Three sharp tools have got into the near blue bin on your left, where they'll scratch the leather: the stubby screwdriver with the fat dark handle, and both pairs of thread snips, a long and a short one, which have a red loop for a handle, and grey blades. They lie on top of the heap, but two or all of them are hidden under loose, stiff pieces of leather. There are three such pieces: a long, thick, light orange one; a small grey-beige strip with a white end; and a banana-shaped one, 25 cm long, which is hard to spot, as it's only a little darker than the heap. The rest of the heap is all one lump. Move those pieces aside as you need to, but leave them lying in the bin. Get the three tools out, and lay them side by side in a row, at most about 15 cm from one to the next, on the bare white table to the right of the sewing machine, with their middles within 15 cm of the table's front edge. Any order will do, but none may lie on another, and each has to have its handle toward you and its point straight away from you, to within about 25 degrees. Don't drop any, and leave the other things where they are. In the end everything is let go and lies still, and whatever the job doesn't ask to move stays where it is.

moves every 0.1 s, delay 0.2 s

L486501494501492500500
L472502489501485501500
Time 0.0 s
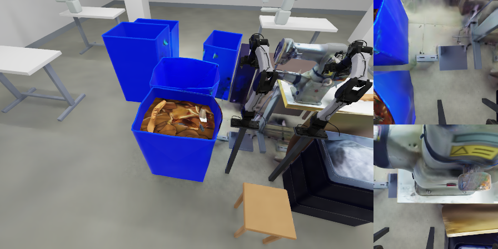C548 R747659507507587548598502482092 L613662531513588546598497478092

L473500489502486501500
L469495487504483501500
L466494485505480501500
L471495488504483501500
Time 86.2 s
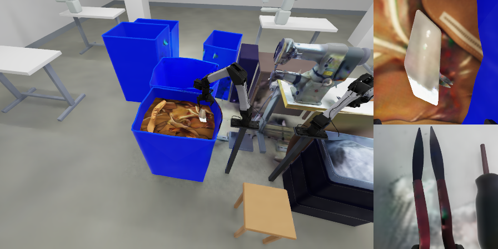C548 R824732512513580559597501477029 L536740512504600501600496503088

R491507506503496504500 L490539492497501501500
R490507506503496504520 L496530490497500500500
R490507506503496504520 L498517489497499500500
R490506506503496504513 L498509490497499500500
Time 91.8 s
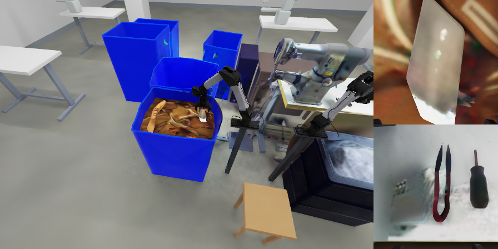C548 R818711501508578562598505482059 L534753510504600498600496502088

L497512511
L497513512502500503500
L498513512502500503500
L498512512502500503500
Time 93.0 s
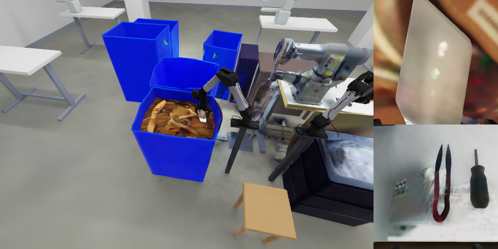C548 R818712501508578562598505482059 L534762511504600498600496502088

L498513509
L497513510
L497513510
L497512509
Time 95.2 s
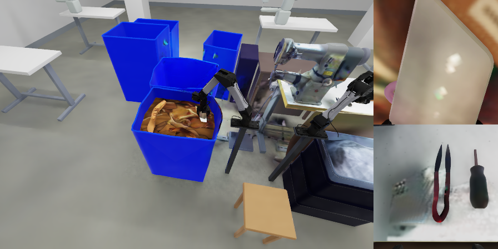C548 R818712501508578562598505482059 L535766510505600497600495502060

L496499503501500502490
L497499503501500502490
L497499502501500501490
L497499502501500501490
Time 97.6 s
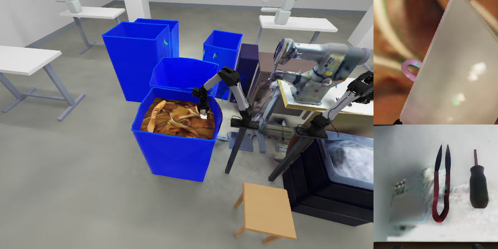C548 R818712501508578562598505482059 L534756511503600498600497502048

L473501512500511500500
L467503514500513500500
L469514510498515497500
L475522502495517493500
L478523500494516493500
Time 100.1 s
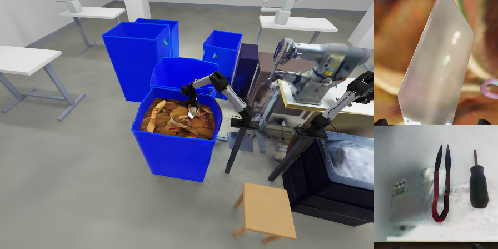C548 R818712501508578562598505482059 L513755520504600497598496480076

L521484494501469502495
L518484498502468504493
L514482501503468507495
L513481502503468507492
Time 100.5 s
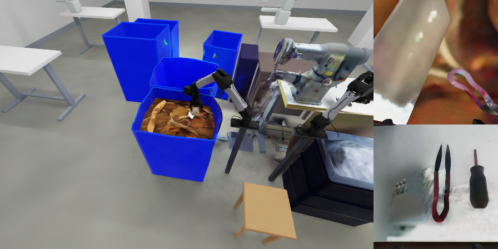C548 R818712501508578562598505482059 L522754514509599495599492508067

L513481502504468507495
L513482504504468507493
L516484504503469507495
L515484505504470507492
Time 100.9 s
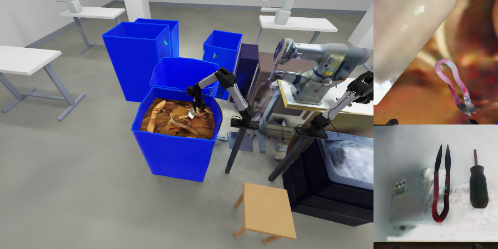C548 R818712501508578562598505482059 L528753511508600495593494536058

L513485506504473507495
L509485506504476507500
L505487507504480506495
L504490507504483506495
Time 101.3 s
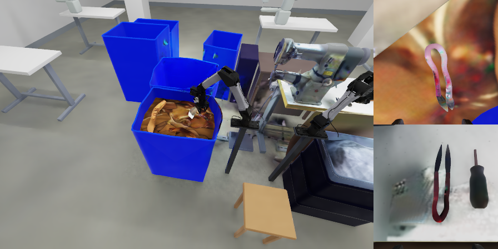C548 R818712501508578562598504482059 L534752509507600496581497559051

L505491507504485506500
L506492506504486505500
L505491507504487506500
L502490508504490506500
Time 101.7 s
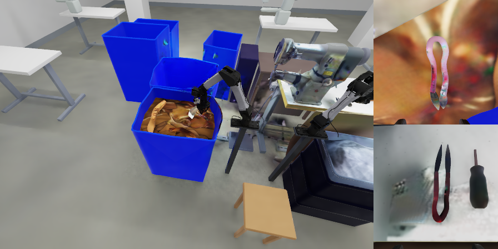C548 R818712501508578562598504482059 L536753508507600496572498570046

L500489509504493505500
L498488510504496505500
L498487510504497505500
L498487510504498505500
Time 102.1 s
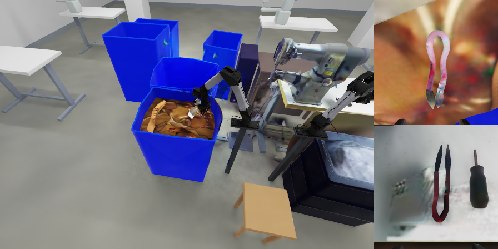C548 R818712501508578562598504482059 L537754508506600497567498574046

L498487510504498505500
L498489508504499504500
L499494505502499502500
hold
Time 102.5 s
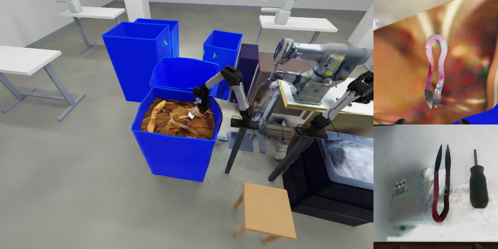C548 R818712501508578562598504482059 L536750510502600500566499575046

L502502500
L502502500
L502502500
hold
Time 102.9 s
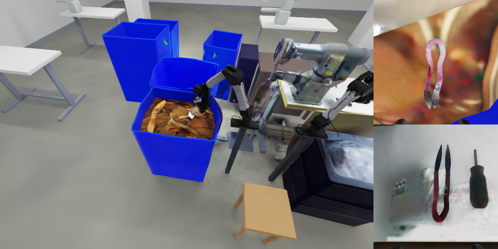C548 R818712501508578562598504482059 L536750510502600500565499576046

hold
L500504500
L500507501
L500509501500501500500
L501512501
L502515500500502499500
L502516500
L502518499499503498500
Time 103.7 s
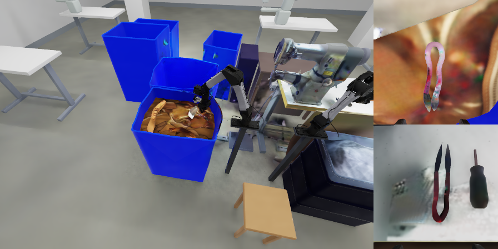C548 R818712501508578562598504482059 L536751511500600501566499575046

L502520499498503497500
L503522499498503497500
L503522499498504497500
L502520499499504498500
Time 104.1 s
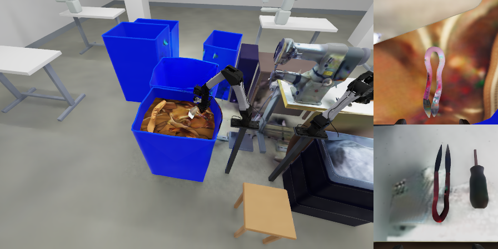C548 R818712501508578562598504482059 L536753511500600501566499575046

L503520499499504498500
L504521498498504497500
L504522498498504497500
L504522498498504497500
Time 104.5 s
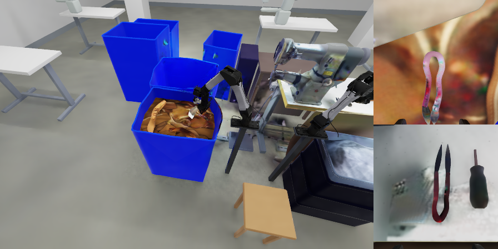C548 R818712501508578562598504482059 L535756512499600502566499575046

L504521498498504497500
L504521498498503497500
L504521497498503497500
L504521497498503497500
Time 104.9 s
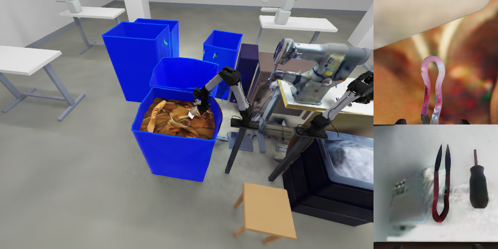C548 R818712501508578562598504482059 L535759512500600501567499574046

L504521497499503498500
L505521497499503498500
L505521496498503497500
L505522496498503497500
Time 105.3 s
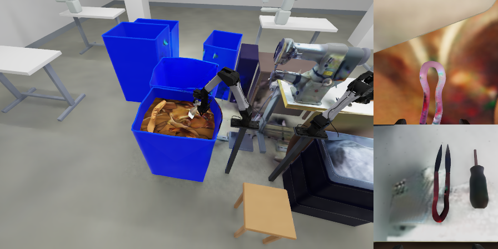C548 R818712501508578562598504482059 L535762512499600502567499574046

L505522496498503497500
L505521497498503498500
L505521496498503497500
L506522496498503497500
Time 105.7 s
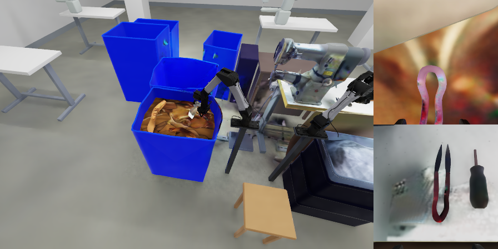C548 R818712501508578562598504482059 L535765512499600502567499574046

L506522495498503497500
L506522495498503497500
L507522494498503497500
L500500500500500500500
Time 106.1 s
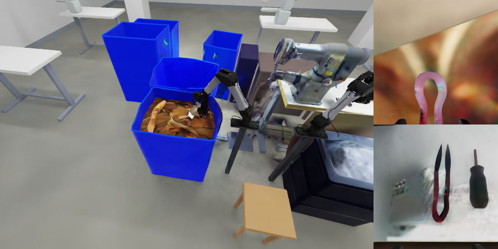C548 R818712501508578562598504482059 L535766512500600501567499574046

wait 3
L499501500
L499502500
L499502500500500500460
L500502500500500500460
L498503496498500501474
L499503495498500500486
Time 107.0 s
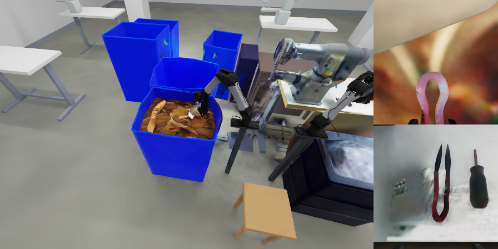C548 R818712501508578562598504482059 L535766514499600503568498574015

L499503495498499500486
L500503496498500500486
L501498497
L501492497
L500484497
L500477497
L501477497
L499480498
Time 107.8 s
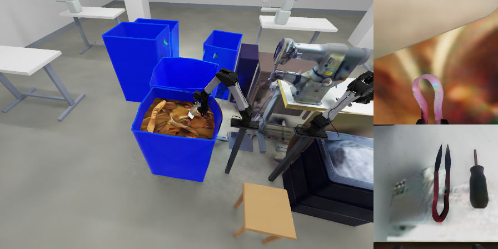C548 R818712501508578562598504482059 L536765513500600503568498574014

L498484499
L498487499
L498487499
L497487500
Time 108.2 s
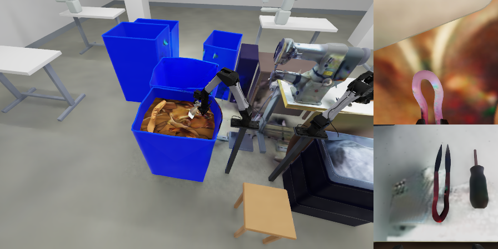C548 R818712501508578562598504482059 L536763513500600502568498574014

L496488500
L496492501
L497496501
hold
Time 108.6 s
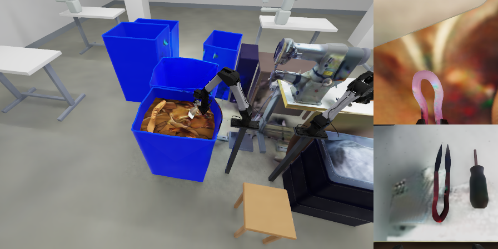C548 R818712501508578562598504482059 L536760513500600502568499574014

hold
hold
hold
L491498509500497499490
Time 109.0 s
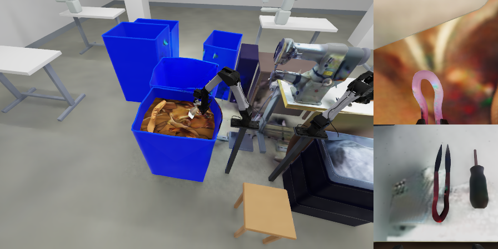C548 R818712501508578562598504482059 L536760513500600502568499574014

L484497515500495499490
L482498517500494498490
L492513510498493495490
L504526501495494491490
L508530499495494490490
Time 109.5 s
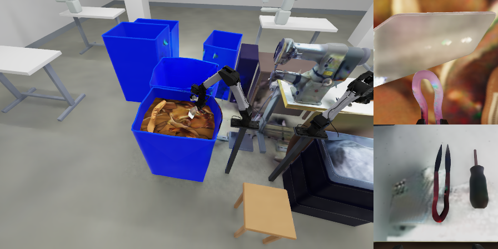C548 R818712501508578562598504482059 L526753520493600506565500576013

L506526500496495492490
L504522502497495494490
L504521502497495494490
L507522500497496494490
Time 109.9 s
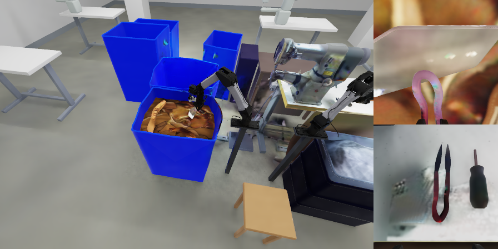C548 R818712501508578562598504482059 L524756521497600504563499578013

L510522498497497494490
L512521496497498494490
L511520497497498494538
L511520497498498495538
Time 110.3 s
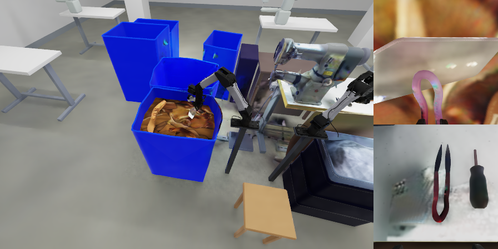C548 R818712501508578562598504482059 L523757522497600503561499579013

L511520497498498495528
L510518497498499495500
L508513498499500497500
L505506500
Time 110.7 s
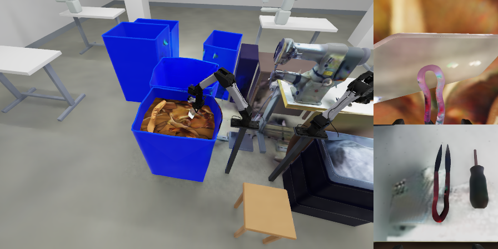C548 R818712501508578562598504482059 L525760521500600501560499580050

L502502500
L504501498
L506501496
L505500497
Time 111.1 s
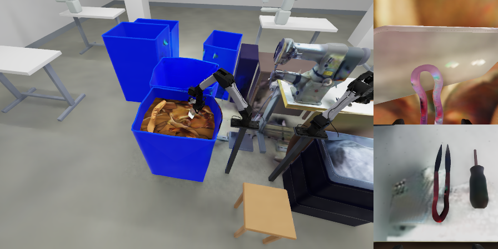C548 R818712501508578562598504482059 L526762521502600500560499580050

L499496501
L495493504503500503500
L494492505503500503500
L495492504503500503500
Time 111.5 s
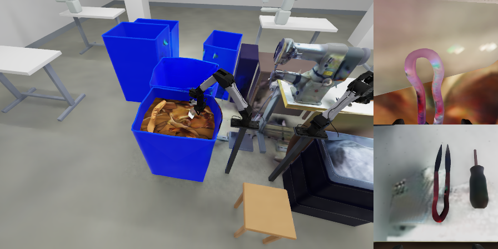C548 R818712501508578562598504482059 L529764519504600499560499580050

L495492504503500502500
L495492504502500502500
L495491504502500502500
L495491504502500502500
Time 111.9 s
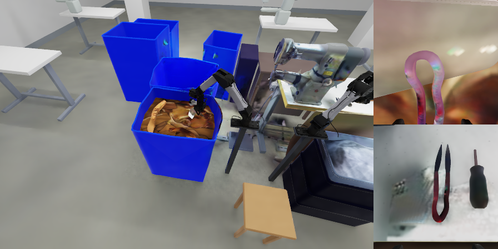C548 R818712501508578562598504482059 L529764519504600499560499580050

L495492504
L496494503
L498497502
hold
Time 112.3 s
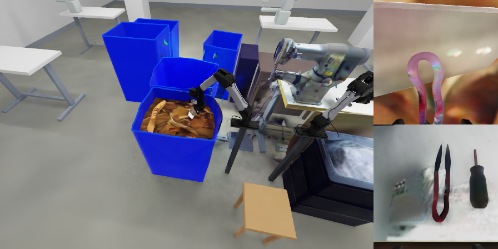C548 R818712501508578562598504482059 L528762519502600500560499580050

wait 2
L498502502500499500500
L497505503500497500500
L496507503500496500500
L497510503500497500500
L499515501
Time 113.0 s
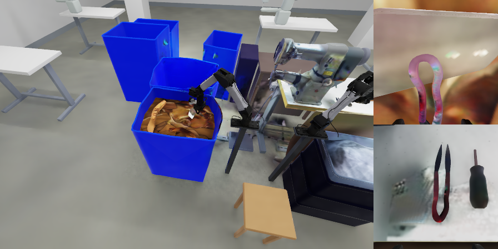C548 R818712501508578562598504482059 L527761520501600501559498581050

L501518500
L502521499
L504524498498499498500
L505526497498499497500
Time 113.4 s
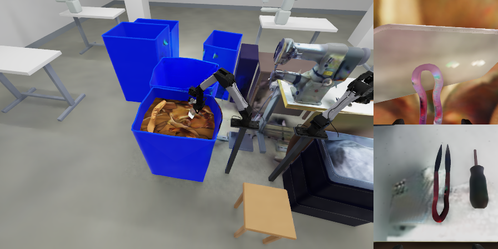C548 R818712501508578562598504482059 L526761521499600503558498581050

L507529495497499496500
L509530494497499496500
L509530494497499496500
L509530493497500496500
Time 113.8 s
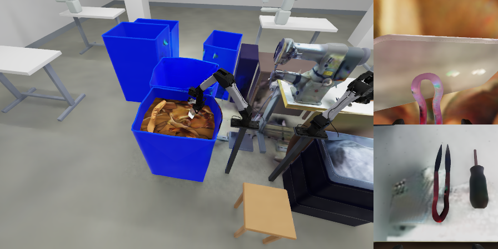C548 R818712501508578562598504482059 L525763522499600503558498582050

L511531492497500496500
L512532491496500495500
L513533490496500495500
L514534490496500495500
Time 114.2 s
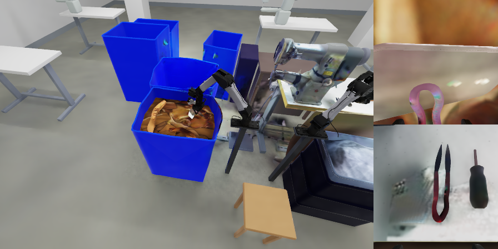C548 R818712501508578562598504482059 L524765522497600504558498582050

L514533490496500495500
L514534489496500495500
L500500500500500500500
hold
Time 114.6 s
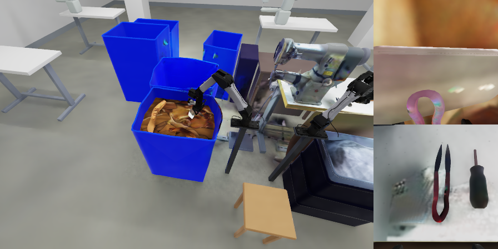C548 R818712501508578562598504482059 L524767522497600504558498582050

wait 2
L500501500500500500494
L500501500500500500494
L500502500500500500488
L500502499500500500488
L501502499500500500488
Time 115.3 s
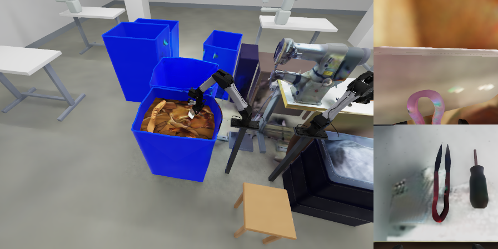C548 R818712501508578562598504482059 L524766522497600504558498582040

L501502499500500500488
L501502499499500499488
L502502498499500499488
L502502499499500499488
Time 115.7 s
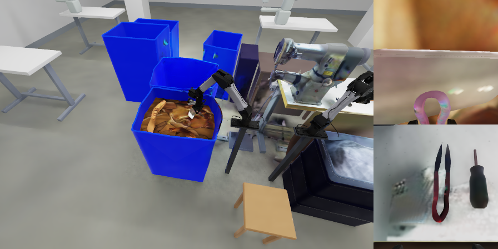C548 R818712501508578562598504482059 L524766523497600505558498582024

L501502499500500500488
L501502499500500500494
L501502499499500500494
L502495498499500499494
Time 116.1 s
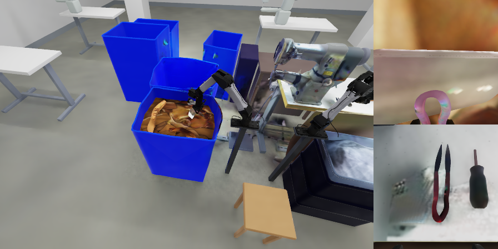C548 R818712501508578562598504482059 L524766523497600505558498582022

L502488498499500499504
L501479499
L501471499
L500472500
L499478501
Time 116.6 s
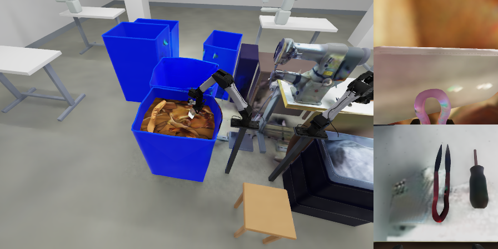C548 R818712501508578562598504482059 L524765522498600504558498582022

L499485500
L499489500
L499489501
L498490501
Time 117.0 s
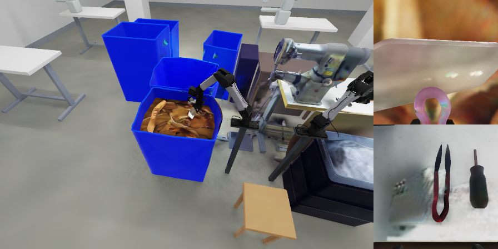C548 R818712501508578562598504482059 L525761522498600504557498582022

L498492501
L498495501
hold
hold
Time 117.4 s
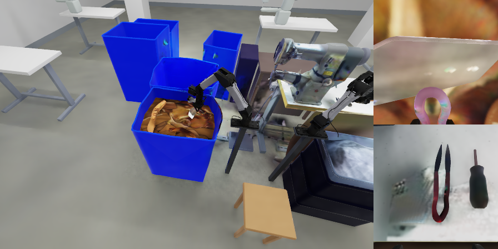C548 R818712501508578562598504482059 L524759523497600504557498582022

hold
L500502499
hold
L500502499
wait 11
R491498497499502502500 L504487498
R483495493498503505500 L507473496
R475493490497504507500 L511459493501501500500
R477491491497504506500 L510463493
